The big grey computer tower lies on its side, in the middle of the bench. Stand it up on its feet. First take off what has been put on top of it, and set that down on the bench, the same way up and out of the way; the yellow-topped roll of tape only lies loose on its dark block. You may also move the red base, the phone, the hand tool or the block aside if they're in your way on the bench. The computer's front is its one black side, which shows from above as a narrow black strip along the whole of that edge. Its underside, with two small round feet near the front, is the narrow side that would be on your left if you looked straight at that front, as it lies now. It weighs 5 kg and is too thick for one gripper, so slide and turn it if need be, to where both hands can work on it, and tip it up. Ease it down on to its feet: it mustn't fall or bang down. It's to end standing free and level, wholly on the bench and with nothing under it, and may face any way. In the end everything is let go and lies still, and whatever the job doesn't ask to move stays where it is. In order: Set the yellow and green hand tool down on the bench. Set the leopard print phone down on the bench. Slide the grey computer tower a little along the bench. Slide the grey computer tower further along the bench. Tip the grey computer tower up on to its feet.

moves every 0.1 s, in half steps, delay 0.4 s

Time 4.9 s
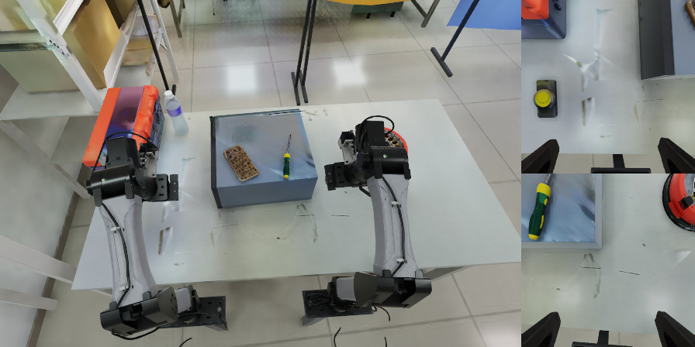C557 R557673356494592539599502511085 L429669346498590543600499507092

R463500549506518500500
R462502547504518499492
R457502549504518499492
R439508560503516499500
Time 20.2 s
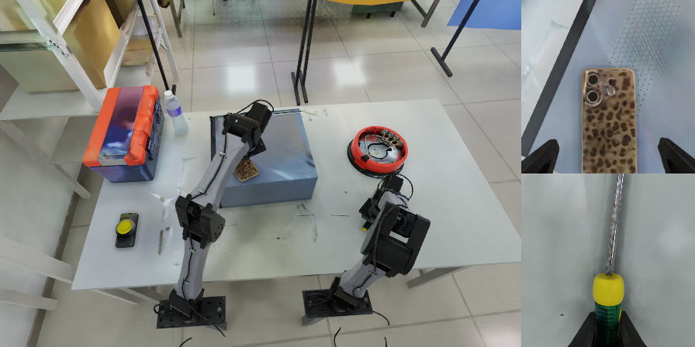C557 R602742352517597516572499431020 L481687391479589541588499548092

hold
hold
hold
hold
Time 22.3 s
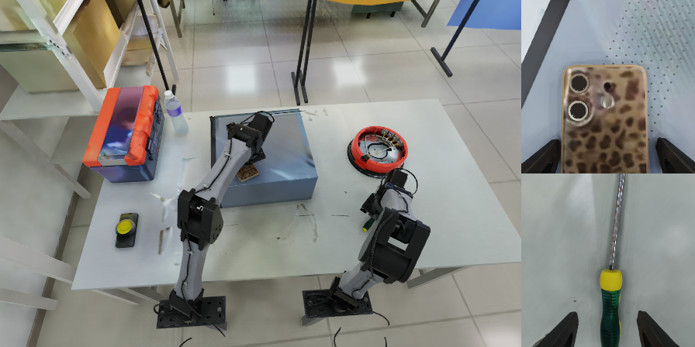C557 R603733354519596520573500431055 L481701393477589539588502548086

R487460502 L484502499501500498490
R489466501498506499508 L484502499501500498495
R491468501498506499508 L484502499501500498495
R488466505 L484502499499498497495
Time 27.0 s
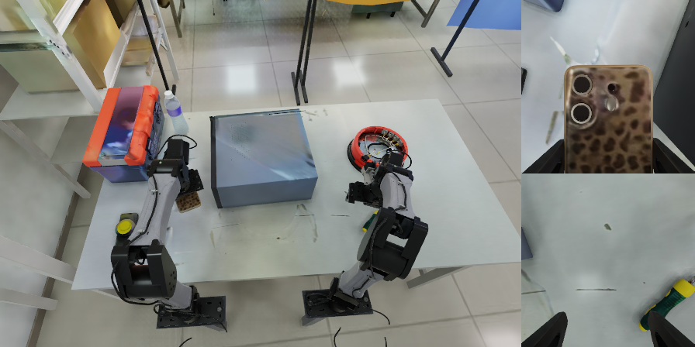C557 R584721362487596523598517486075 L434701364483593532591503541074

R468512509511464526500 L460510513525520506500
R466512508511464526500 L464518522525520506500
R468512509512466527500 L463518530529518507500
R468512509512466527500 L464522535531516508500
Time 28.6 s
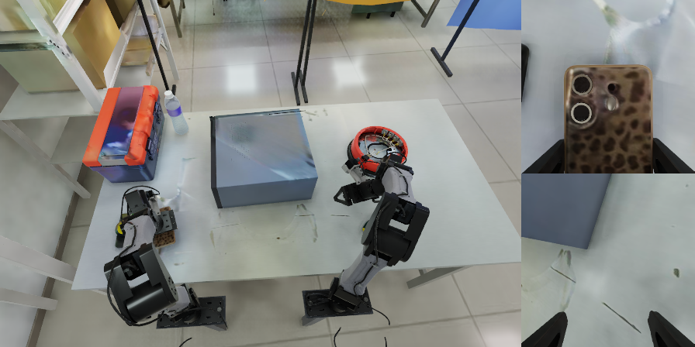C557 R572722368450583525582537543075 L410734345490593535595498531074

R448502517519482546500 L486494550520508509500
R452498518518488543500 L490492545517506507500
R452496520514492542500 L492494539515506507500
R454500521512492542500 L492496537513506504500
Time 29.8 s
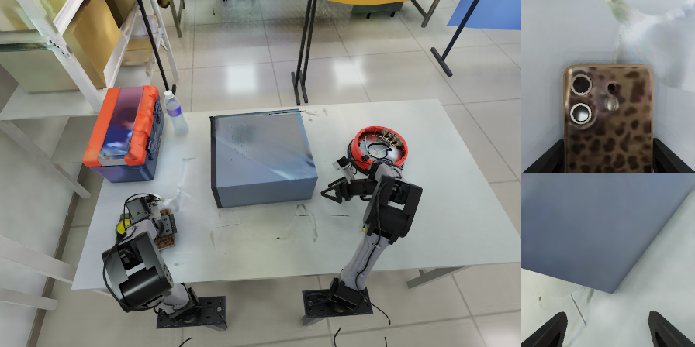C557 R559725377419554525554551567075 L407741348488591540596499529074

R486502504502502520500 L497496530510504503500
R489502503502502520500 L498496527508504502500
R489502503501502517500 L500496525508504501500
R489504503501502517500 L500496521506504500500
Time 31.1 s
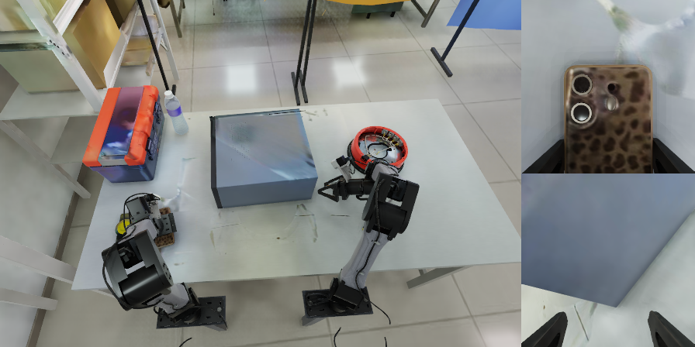C557 R556725379415546525550555567075 L407741349488590542596500529074

R497500497 L500496515
R497500497 L502496515
R497500497 L502496515
R497500497 L502496515
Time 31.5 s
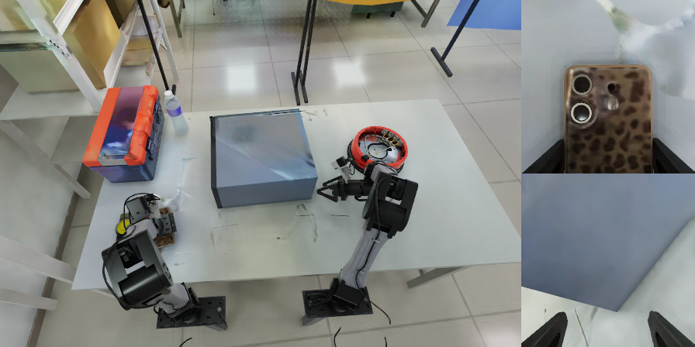C557 R555726379413542526547557567075 L407741349488590542596500528074

R497502497 L502496515
R499502496 L502496515
R499502496 L502496515
R499502496 L500496513
R499500496 L500496513
R499500496 L502496513
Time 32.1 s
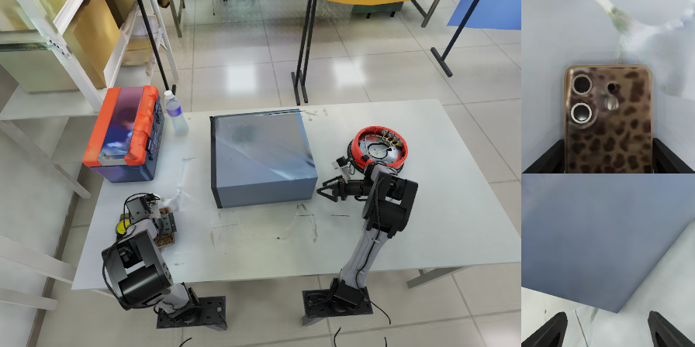C557 R555726379413541526547557568075 L407741349488590542596500528074

R499500496 L502496515504504499519
R499500496 L502496513504502499519
R499500496 L501496511502502501512
R499500496 L502496507
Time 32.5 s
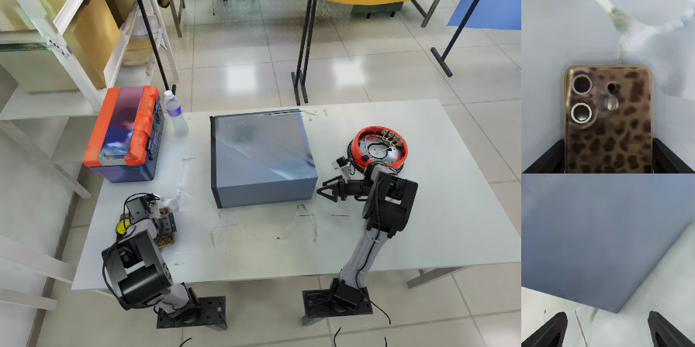C557 R555726379413541526547556568075 L407741349488590542596500528074

R499502496 L500498506
R499502496 L501496504
R499500496 L501496504
R499500496 L501496504
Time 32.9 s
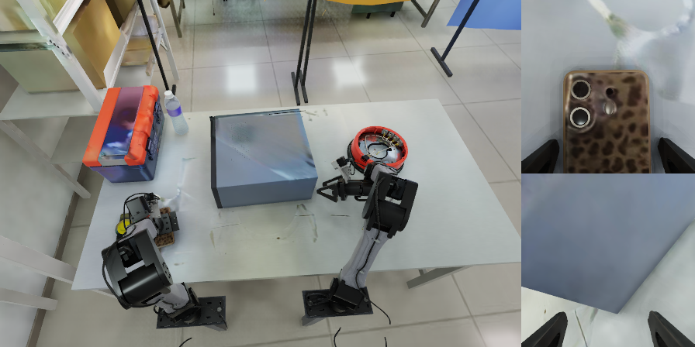C557 R555726379412541526547556568075 L407741350488589544596499528092

R499500496 L501490504
R499500496 L501482504
R499500496 L501460504
R499500496 L501436504
R499500496 L505432510504508501500
L508430515508514502500
L520438517510526503495
L528442517512536502495
L537438522516544501492
L543434524519550500495
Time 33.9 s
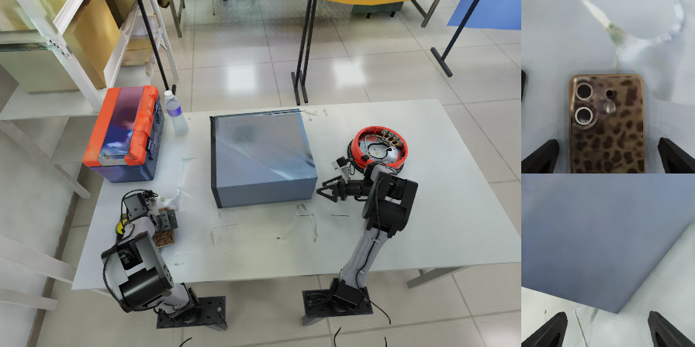C557 R555726379412541526546557568075 L407737351489589544596499527092

L548436526521554498494
L554440523523554495500
L560446521524554491495
L565448519523554486500
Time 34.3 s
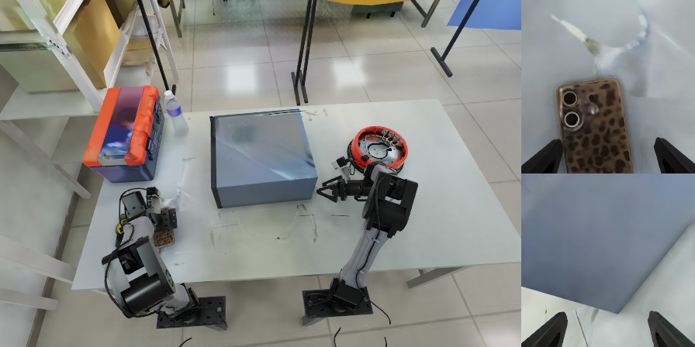C557 R555726379412540526546557568075 L410733353497588548599497512084

L569450520524552483500
L572452518524552478500
L577462516522548471500
L580470513519546466500
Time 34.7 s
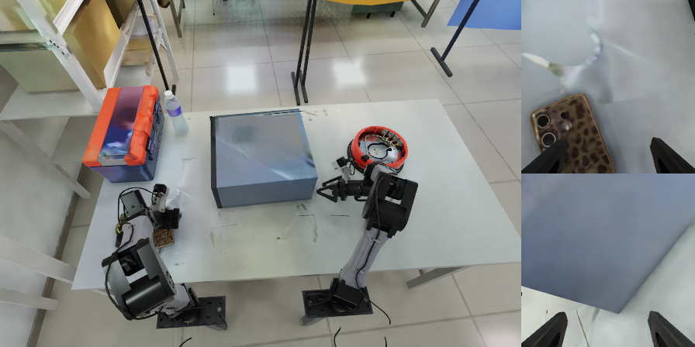C557 R554726379412540526546557568075 L418730355513583554599493487077

L584474512515540459500
L588472515513536454500
L590470520507532450500
L589470524504528449500
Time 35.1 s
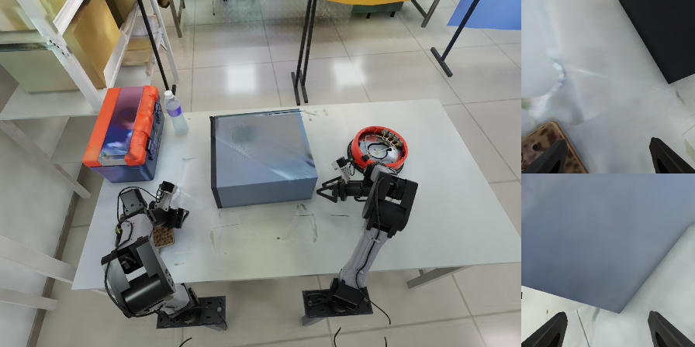C557 R554726379412540525546558567075 L426726358533575557592486465077

L565470519504520461500
L557470518499514462500
L551470518494508465500
L550474522492508464500
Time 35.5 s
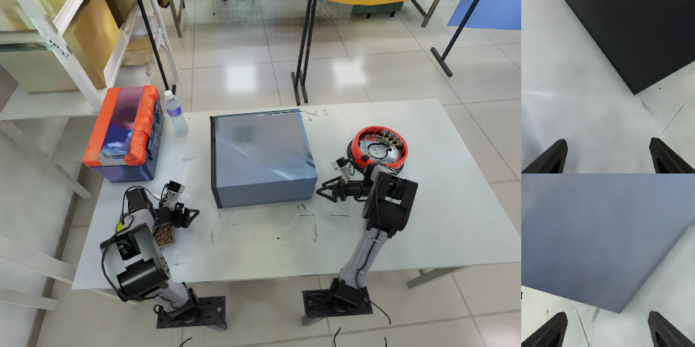C557 R554726379412540525546558567075 L437727360556564553581470451077

L538474518496506474500
L531474520496504478500
L527474521498504480500
L528476524498504480500
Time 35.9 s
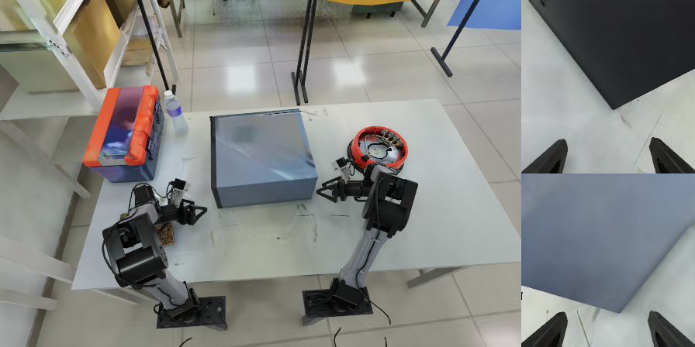C557 R554726379412540525546558567075 L444727362569555547572456447077

L527478521498504480500
L524476518498504485500
L521476519498504485500
L522476522498504485500
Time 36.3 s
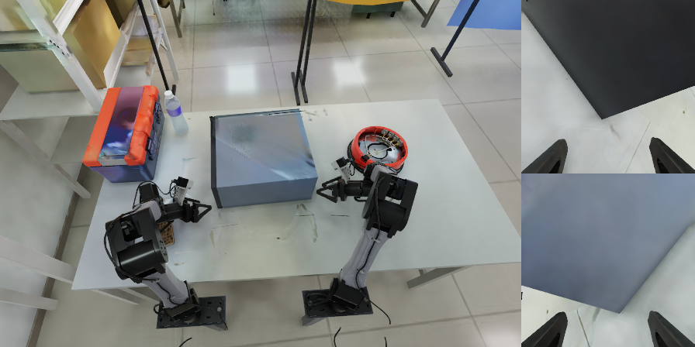C557 R554726379412540525546558567075 L448727363574551544567447448077

L521478519498504487500
L519478514499504489500
L513476512502502492500
L511476512504502493500
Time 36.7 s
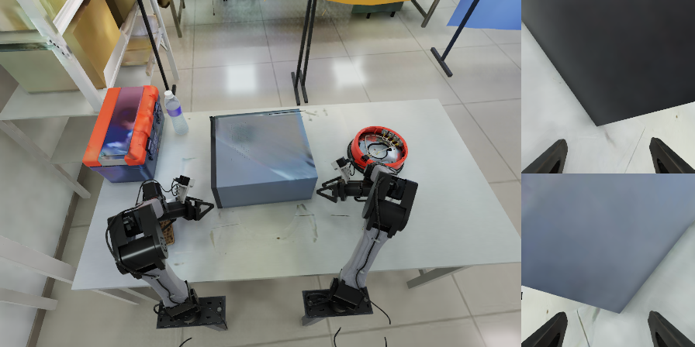C557 R554726379412540525546558567075 L450727365577548542564442450077

L512476510504504493500
L510478507504504493500
L510478507502504494500
L510480507502504494500
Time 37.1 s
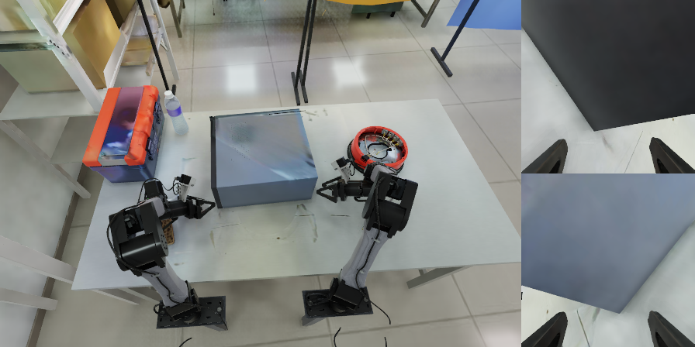C557 R554726379412540525546558567075 L451728366578547542563439451077

L510480507502504494500
L510480507502504494500
L510480507502504494500
L510480507502504494500
L511482504502504494500
L509490499
L506496495
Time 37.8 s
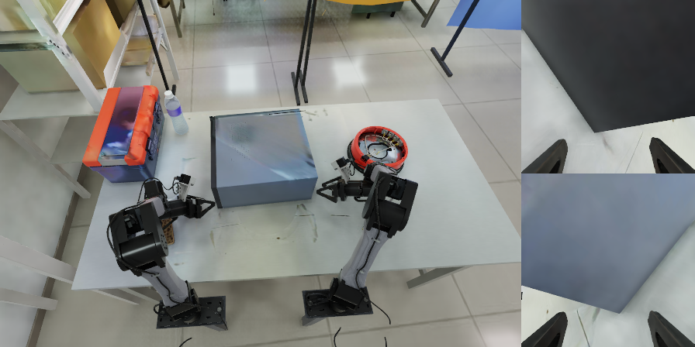C557 R554726379412540525546558567075 L451727366578546542562440450077

L504498495
L504498495
L503498497
L503498497
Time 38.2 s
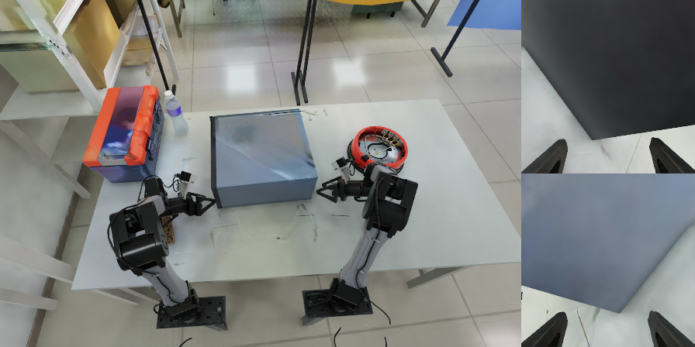C557 R554726379412540525546558567075 L452725368579544542561440448077

L503500497
L503500497
L503498497
L503498497
L501498496
L503498497
R492502499 L511502497
R482504498 L521504498
R473504500 L530506499
R469500505 L532508499
R469490511508500496500 L528510496
R472482514510502495500 L526508498
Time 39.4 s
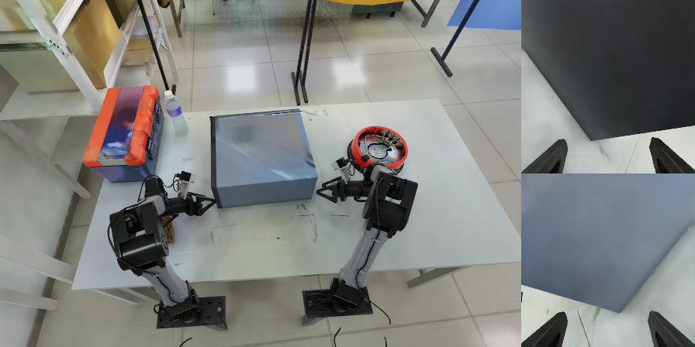C557 R554727378412540525546559567075 L453725368580544541560439448077

R478476516512502495500 L521502500
R483476515511502497500 L515498500503496503500
R487476515511502499500 L510494501505496504500
R488476513511500499500 L509492499505498504500
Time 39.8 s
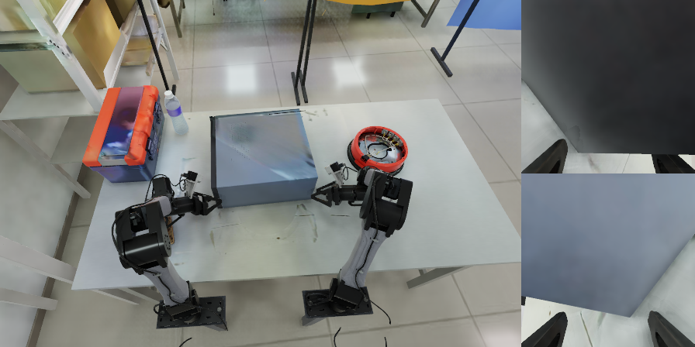C557 R549730375411540522545562564075 L458726368582543539558437448077

R484474510511500499500 L509492497505498504500
R484472512511500499500 L514490494505500504500
R482472509510500501500 L519490493508502502500
R484472512510500501500 L523488493508504502500
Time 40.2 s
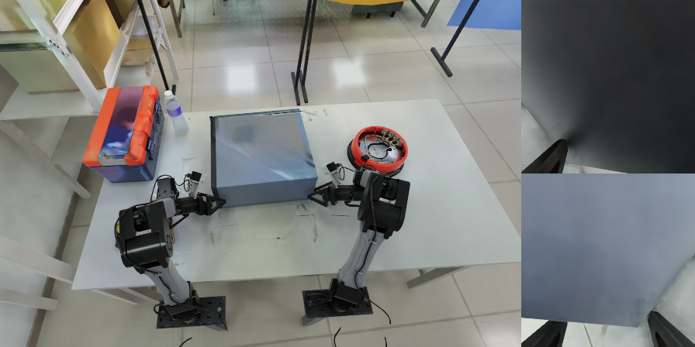C557 R546730375411540523545562564075 L461727368582542538557435449077

R484474510510500501500 L528488492508506501500
R481474509510498501500 L533486489506508500500
R481474509510498501500 L533486489508508501500
R481474509510496501500 L533486489508508501500
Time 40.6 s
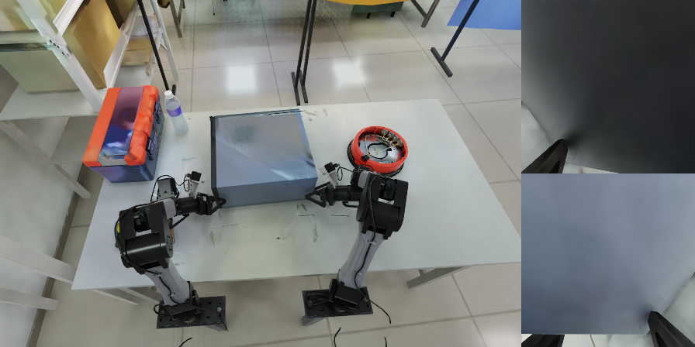C557 R544730375411540522544563564075 L461727368582542539557434451076

R481474509510496501500 L531486489508508501500
R481474507510496501500 L531486489509510499500
R481474507510496501500 L531486489509510499500
R481474507510496501500 L531486489509510499500
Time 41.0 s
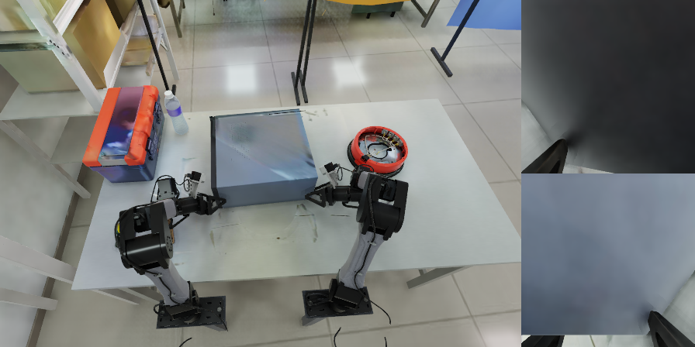C557 R544730375411540523545563563075 L462726368582542540558434452076

R481474507510496501500 L531486489509510499500
R481474507510496501500 L531486489509510499500
R483474507510496501500 L531486489509510499500
R483474507510496503500 L531486489509510499500
R485476508508496507500 L531486489509510499500
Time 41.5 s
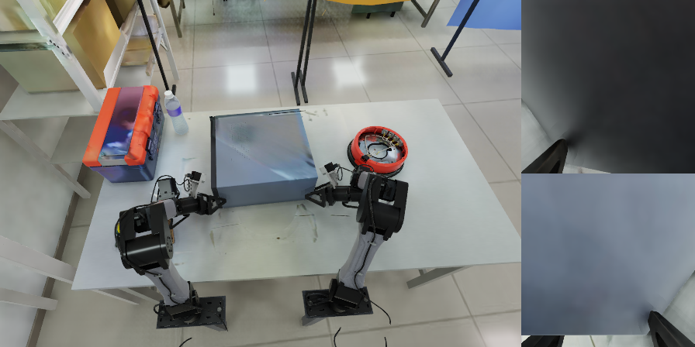C557 R544730375411540523545563563075 L462726368581542540558434452076

R485476508510496507500 L531486489509510499500
R485474508510496507500 L531486489509510499500
R485474508510496509500 L531486489511510499500
R485474508510496509500 L531486489509510499500
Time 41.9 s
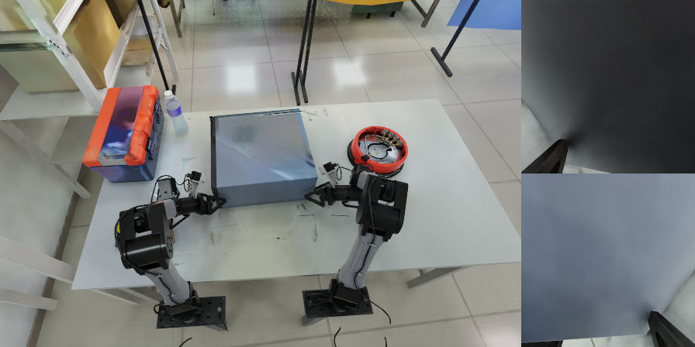C557 R544730375412542523547562563075 L462726368581542540558434452076

R485474508510496507500 L531486489509510499500
R485474508510496507500 L531486489509510499500
R485474508510496509500 L531486489509510499500
R485474508510496507500 L531486489509510499500
R463468492503492518500 L554474475508520488500
R440460479495488528500 L578462460507530477500
R422454463484486537500 L594454442502536467500
R406448447473484544500 L610446424497544455500
R401448429462486547500 L611448407488544452500
R398448411453486548500 L614450391479544447500
R399448401451486548500 L610448386481544448500
R401446395451486548500 L606448378479542447500
R403446383450488547500 L602448369477542447500
R403446375448488546500 L600448362474540443500
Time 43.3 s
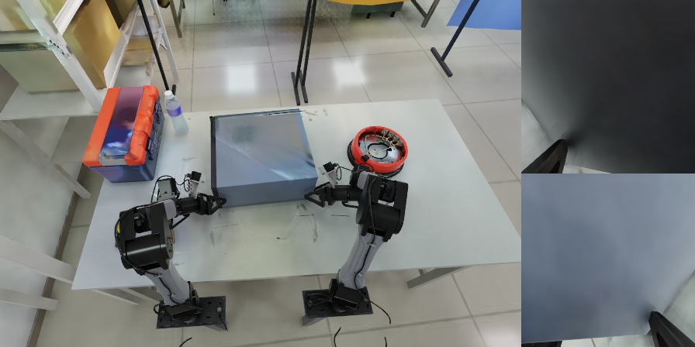C557 R544730375413543523547562563076 L462726368581542540558434452077

R406446367447490548500 L596446354470538442500
R500500500500500500500 L500500500500500500500
R500500500 L500500500500500500500
R498502520 L513498511
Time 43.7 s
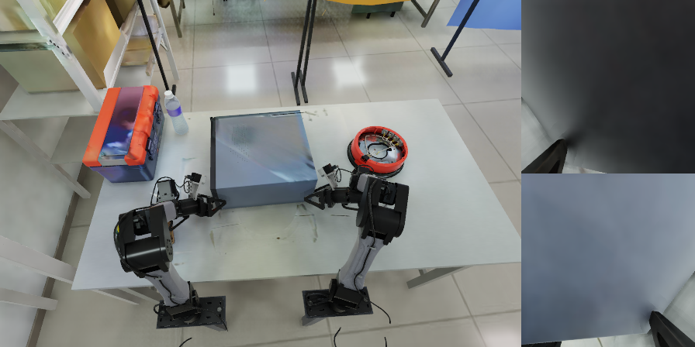C557 R543729372413544523548561563077 L461727366580543541559437450077

R498502518 L515498507
R498502518 L515498507
R498502518 L515498505
R496502518 L515498505504506499500
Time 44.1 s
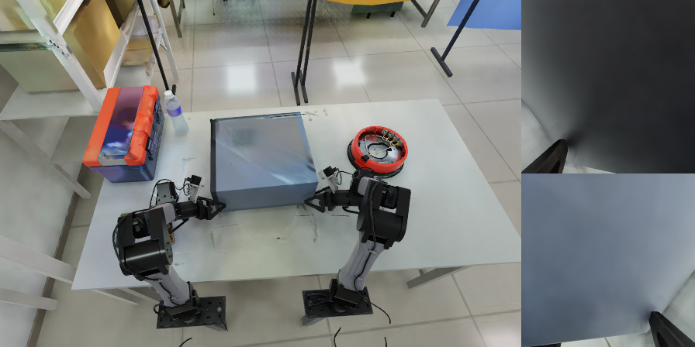C557 R543729370414546524550559563077 L462726364581543540559436450076

R497502516 L515498505504506499500
R508494515501498504495 L504490501503506499495
R519488514501498504495 L493482496501506498495
R532472512500498506500 L480466491494506498500
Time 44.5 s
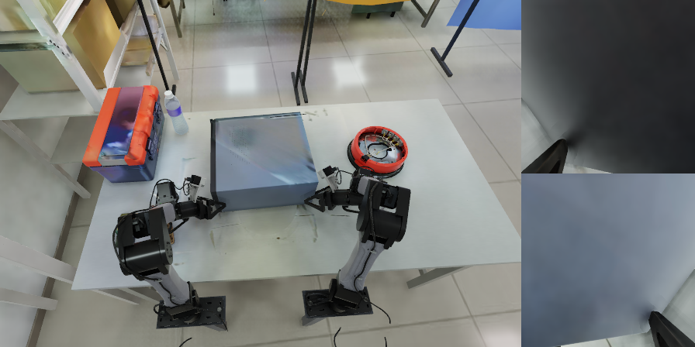C557 R543729370415546524550560562076 L461726364581543540559435451076

R544464506498498506500 L469450486492504498500
R553452504494500505500 L462428486483502495500
R556444501491502503500 L462420480472500495500
R554434500489504503500 L465404485466500495500
